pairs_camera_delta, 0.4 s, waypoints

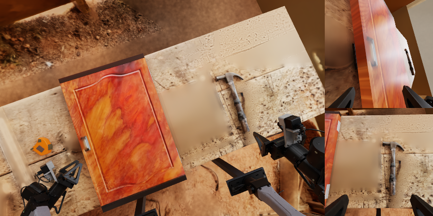R 365 76 608, -25 -53 81, 94 -34 7, 92. L -385 256 804, 49 -76 42, 60 -6 -80, 72. Camera 917, 6 -4 -100

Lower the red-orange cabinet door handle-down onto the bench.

R: grip=-1 | L: position x=+22 y=+23 z=-77 rotation rx=-11.0 ry=-4.6 rz=-2.0 grip=+17
